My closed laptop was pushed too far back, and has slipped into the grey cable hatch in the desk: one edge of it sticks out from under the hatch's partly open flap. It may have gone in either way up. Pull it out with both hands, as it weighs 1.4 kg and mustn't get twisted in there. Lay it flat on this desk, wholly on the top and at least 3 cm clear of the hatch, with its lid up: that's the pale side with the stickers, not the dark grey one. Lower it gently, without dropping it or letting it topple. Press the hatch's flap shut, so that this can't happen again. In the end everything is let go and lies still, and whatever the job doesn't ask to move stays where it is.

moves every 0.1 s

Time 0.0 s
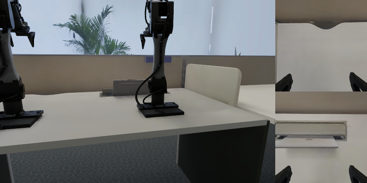C512 R522489513490587547597499523093 L349488475489587547598500522093

R498505500501495498500 L512505503502505500500
R496510499501491496500 L524510506504511501500
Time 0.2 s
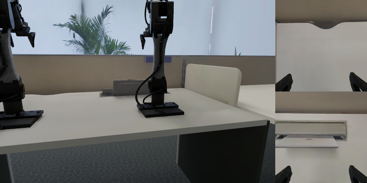C512 R522491513490588546597499525093 L350490475490588547598500520093

R493517499503482493494 L546518511509520502494
R491519499506474491494 L560518516514527503494
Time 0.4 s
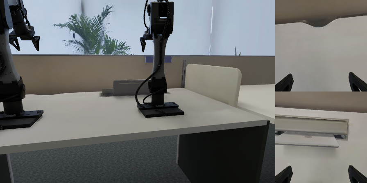C512 R522495513489589544595496531090 L358495475495587548600500509090

R488520499509468489491 L571519521519533503492
R484521501510463488494 L574518527522535503495
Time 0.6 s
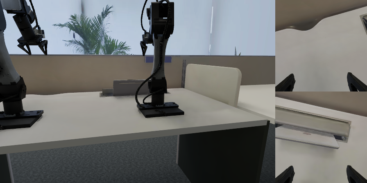C512 R521500511489590543589490544084 L370500476504584553600501490085

R481521503511461488492 L576518531523536502492
R481521504511460488495 L577517533524536502495
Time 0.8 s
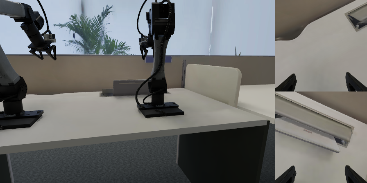C512 R519506511487590542579484559079 L382507479514581557596504471080

R481521504511460489493 L578514535525536501493
R481521504511460489495 L579513534525536501495
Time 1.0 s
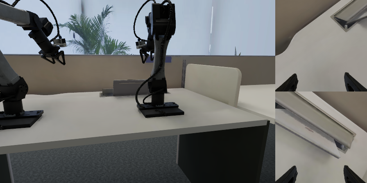C512 R517511511485590541567478571075 L395512482525577559588508453075

R480521503511459489492 L581511534526537500492
R480522503510459489495 L583513534525538499495
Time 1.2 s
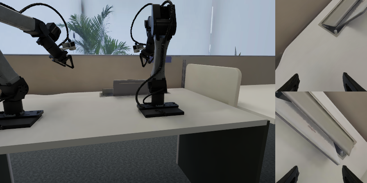C512 R515516511482590540551473582070 L407517485536572559577513438071

R480522502510459489493 L584515532525539499492
R480523502510459489495 L585514530525539498495
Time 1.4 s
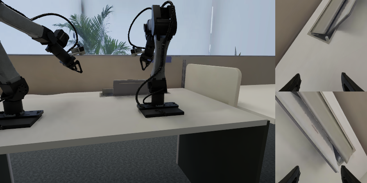C512 R513521510481590539533469589066 L419523489546569556564518425066

R480524501510459489492 L587512528526540498492
R481524501510459489494 L588511526526541497495
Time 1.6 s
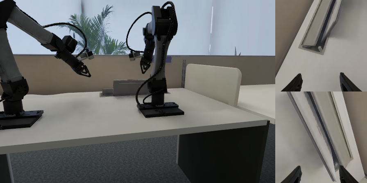C512 R511526510479591537514465593061 L432530493556565551548524416061

R481522501509464491494 L585509524524537497494
R482521501508468493500 L582503524522533496500
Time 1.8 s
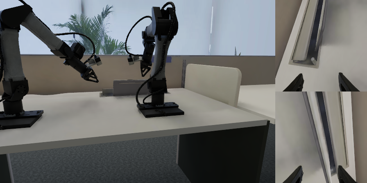C512 R509530510478591536496462593057 L444537495564564543532530410057

R484517502506478496500 L568491522519522494500
R487513502504486499500 L553488517515514493500
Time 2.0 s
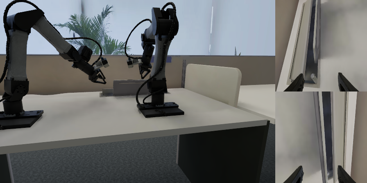C512 R508533510477591536486460591057 L454538498569560541522536409057

R489507502502491500500 L532486510510507494500
R491503501501494501500 L519487507507504495500
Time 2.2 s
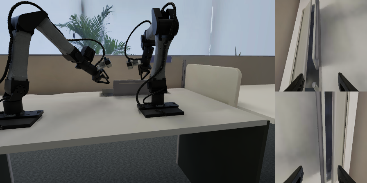C512 R507534510477590537483459590057 L458537499571558541520538410057

R493501500501496502500 L511488506505503496500
R494501499500497502500 L508489505504502497500
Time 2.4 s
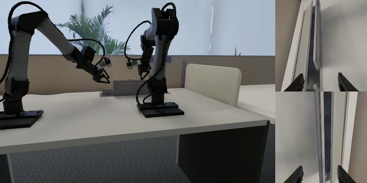C512 R507534511477590537483459589057 L458537499571557541520539410057

R494501498499497502500 L508491505504502497500
R494501497499497502500 L508491504503502497500
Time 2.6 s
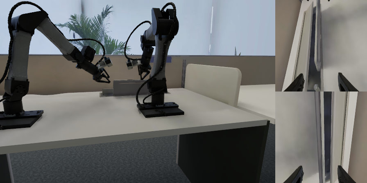C512 R507534511476590537482458589057 L458536500572556542520540411057

R494500497499497502500 L507493503503502497500
R496501498 L505496501502502498500
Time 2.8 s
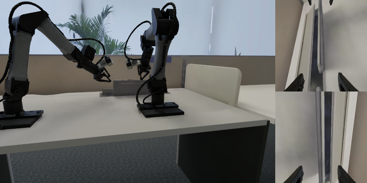C512 R506534510475590537481458589057 L459535501573554542521542411057

R497501498 L503499499
R499501498
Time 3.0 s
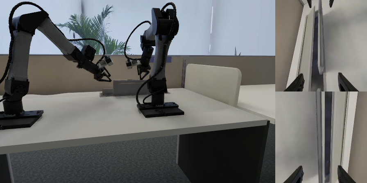C512 R506534510474589536481458589057 L460534501574553542520542412057

hold
hold
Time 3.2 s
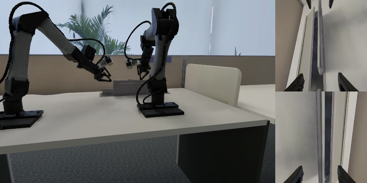C512 R505534510474590536481459589057 L460534500574553542520542411057

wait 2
R499504503 L502504503
R497508507501501500500 L505507506
R496512509 L508510509
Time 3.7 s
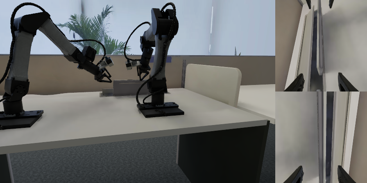C512 R505536510474590535480460589057 L461536501574554541519541411057

R496513512 L510510510
R496512514503502500500 L510508510
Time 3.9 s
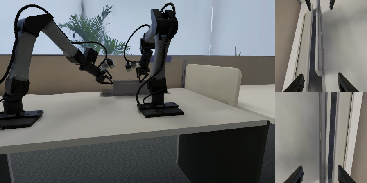C512 R504539511474590534479460589057 L463539502574554540519541411057

R496511515503502500500 L510507511
R496511514503502500494 L510507511501499499495
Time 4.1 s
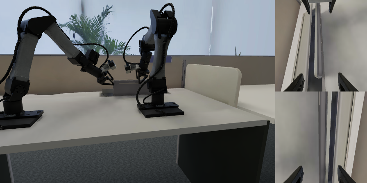C512 R503541512473590534479460589055 L464541504574554540518541411055

R497511515503503500494 L510508512501499499495
R497512514503503500486 L509509512501499499486
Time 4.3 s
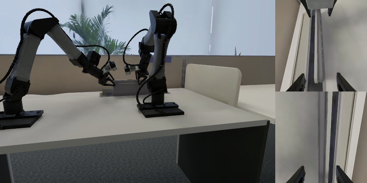C512 R502544513473590534478460589049 L466543505574554540518541411049

R497513514503503500488 L509509511501498500488
R498512512503503499489 L508508510501498500490
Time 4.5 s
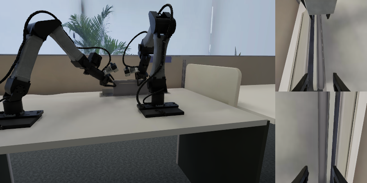C512 R502546514473590533478461589039 L467545506574554540518541411040

R499511511502503499495 L508507509501498500495
R500506510502503499462 L504504508501498500462
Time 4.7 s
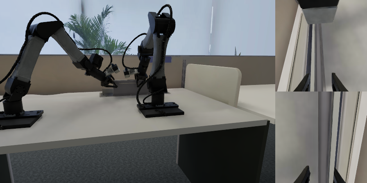C512 R501548515472590534478460589025 L469546507574554540517542411026

R502502509503504499464 L501502507501497500464
R503500505502504499486 L499501504500498500486
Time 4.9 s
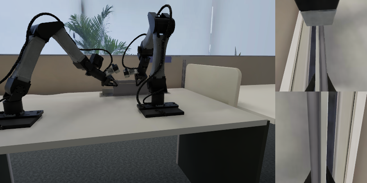C512 R501548516472589535479458588015 L469546508574553541519543412013

R504502501500503498486 L500502501498499500488
R504502501500503498486 L500502500498499500488
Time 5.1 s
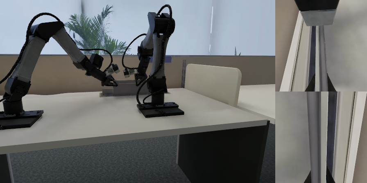C512 R501548516472589536479458588015 L469546508574553541519543412013

R504502501500503498490 L500502500498499500488
R504502501500503498490 L500502500
R504502501500503498490
R504502501500503498490
R504502501500503498490
R503502500
R503502500
R503502500
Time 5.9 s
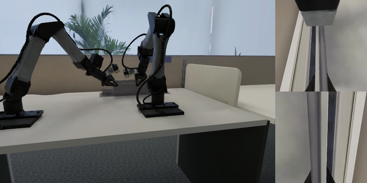C512 R500548517472589536479458588015 L469546509574553541519543412013

R503502500 L500502500
R500486507504502500490 L500498497
R497469513509501502490 L499494495496499501490
R495443517514500504490 L499481490495499501490
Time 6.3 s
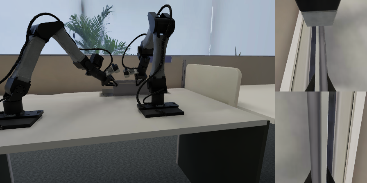C512 R501547517473589536479458588015 L469546509574554541519542411013

R494418520519500506490 L500469485494499502490
R493399516521499507490 L500455480495499502490
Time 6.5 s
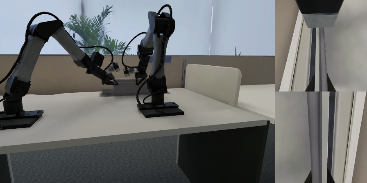C512 R501545516474590534480460589014 L469542508573555540520539410013

R492383515524499508490 L500446477496500501490
R493381510524498509490 L499442476497500501490
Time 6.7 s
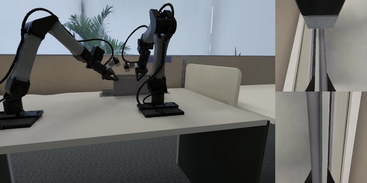C512 R502536513475591533479462590014 L470534505573556539520538410013

R492384509523498509490 L499443476497500501490
R492394504520498509490 L499448473495500500490
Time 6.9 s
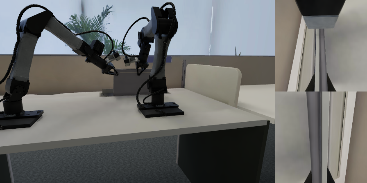C512 R502529511475591532479463590014 L471527503572557539520536409013

R494403497517498508490 L501452469493500499490
R500500500500500500490 L500500500500500500490
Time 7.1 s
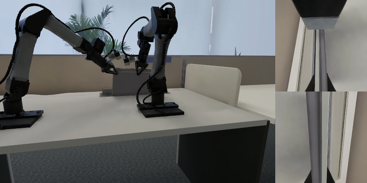C512 R501529511475592530479464591015 L470527503569560540521536409013

R500500500500500500490 L500500500500500500490
R501503503 L504499499
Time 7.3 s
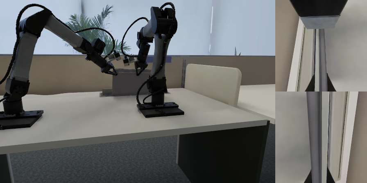C512 R501531512475592530479464591015 L469528503568562540521536409013

R501497503 L503494497501501497490
R501494502 L504491496501501497490
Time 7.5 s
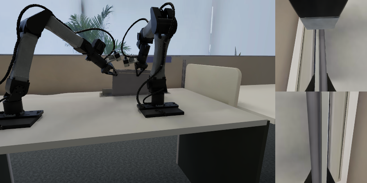C512 R501531512475592530479464591015 L469529504568562540521536409013

R502493500 L504490496501502497490
R502493500 L504490496501502497490
R494472521514499505490 L503489499503502497490
R486451542527498510490 L502487503506502498490
R484440547532498511490 L501486504507502498490
R482428553538497513490 L501485505508502499490
R483426548536497512490 L502481501507502499490
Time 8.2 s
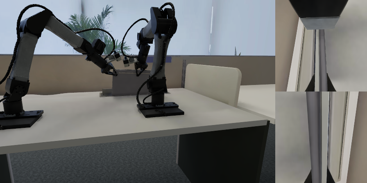C512 R501531512474592530479464591015 L469529504567562540521536409013

R485424542534497512490 L502477498506502498490
R486418534532498512490 L503470492504502498490
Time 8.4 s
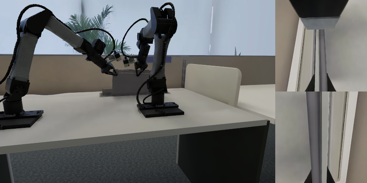C512 R501531512474592531479464591014 L469529504567562540521536409013

R488412528530498511490 L504462486503502498490
R489404523530497511490 L506452483504502498490
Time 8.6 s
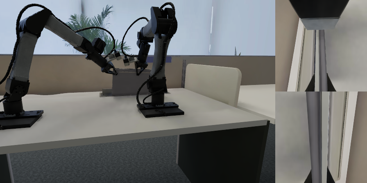C512 R501529511475592530479464591015 L469527503567563540521536409013

R490399519530498511490 L507446480504502498490
R494401512525498510490 L510441476502504492490
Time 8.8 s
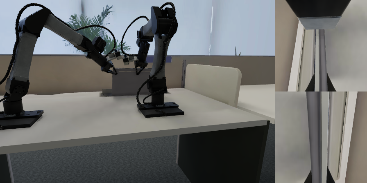C512 R501528511475592530478464591015 L469527503565565541522536409013

R498398503520499509490 L514433470500507486490
R500500500500500500490 L500500500500500500490
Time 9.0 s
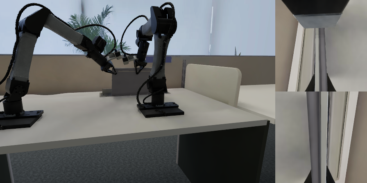C512 R500528512475593528477466591015 L468527503563565541523535409013

R500500500500500500490 L500500500500500500490
R499500503 L502498499
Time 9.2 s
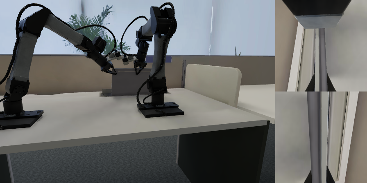C512 R500529512475593528477466591015 L468527503563566541523535409013

R500495504 L502495498
R501495503 L502495498
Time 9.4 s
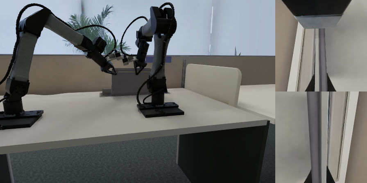C512 R500529512475593528476466591015 L468528503563566541523535409013

R502494502 L503494498
R502493502 L503493498
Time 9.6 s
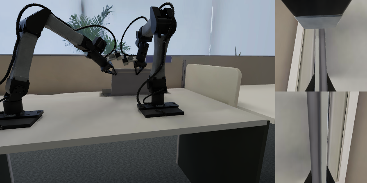C512 R500529512475593528476466591015 L468528503562566541523535409013

R502493501 L503493497
R503496501503503501490 L503496498504503499516
R503498502507503502490 L504499499506504500516
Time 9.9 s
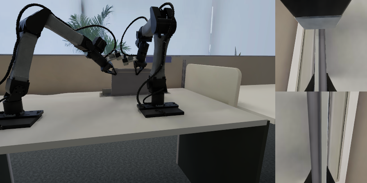C512 R500530512475593528478466592015 L469527503563565541523535409021

R503501502509504502490 L504502500509504501486
R503499502513502502490 L500507502511504503473
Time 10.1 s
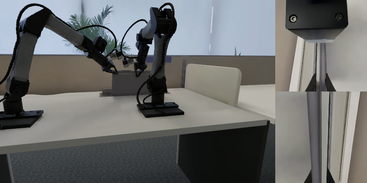C512 R500533512475592530479465591015 L470527503565563542522538410013

R502491502512502503490 L496510501508503504488
R502488503510502502490 L495506503507502503488
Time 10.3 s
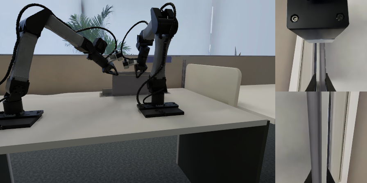C512 R501534512475591533480462590015 L471528502565563542520539410013

R501485504507502502490 L495503505506501503488
R501485503506501502490 L494502505506501503490
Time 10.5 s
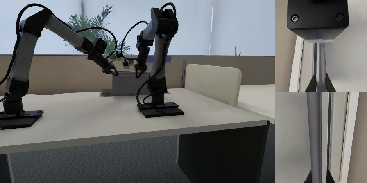C512 R501534511475591533480462590015 L471528502565563542520539410013

R501485503506501502490 L494502505506501503490
R500485503506501502490 L494502505506501503490
